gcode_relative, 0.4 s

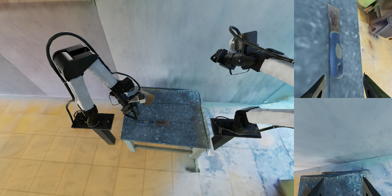R 305 -283 595, 75 19 -63, -11 -91 -40, 58. L 60 147 387, -50 -61 -61, -80 5 60, 59. Camera -289 24 1077, 57 9 -82, 8 -100 -5

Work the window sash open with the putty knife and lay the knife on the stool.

T1 G91 G1 X0.0 Y0.0 Z0.0 A0.0 B0.0 C0.0 S58.0
T2 G91 G1 X2.2 Y2.9 Z5.2 A0.0 B-0.1 C0.1 S58.9
